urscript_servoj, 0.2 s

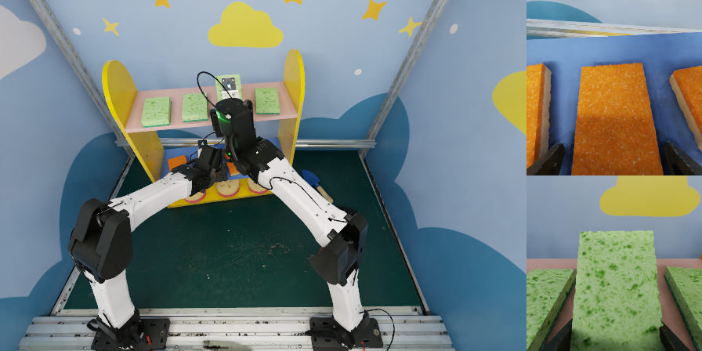R joints 43 117 125 -16 32 3, 494 26 431, 98 17 -11, 17 -98 1, 65. L joints -29 112 88 -25 -30 -27, 492 140 161, 74 18 -65, 20 -98 -4, 92. Camera -51 -55 800, 63 -2 -78, -1 -100 2
servoj([0.7517, 2.0396, 2.1882, -0.2744, 0.5577, 0.0610]) # right
rq_move(75) # right
servoj([-0.4989, 1.9549, 1.5371, -0.4305, -0.5260, -0.4692]) # left
rq_move(2) # left

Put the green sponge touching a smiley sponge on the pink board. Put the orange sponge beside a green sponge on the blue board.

servoj([0.7328, 2.0848, 2.2206, -0.2353, 0.5308, 0.0516]) # right
rq_move(45) # right
servoj([-0.4918, 1.9563, 1.5621, -0.3984, -0.4910, -0.4510]) # left
rq_move(0) # left
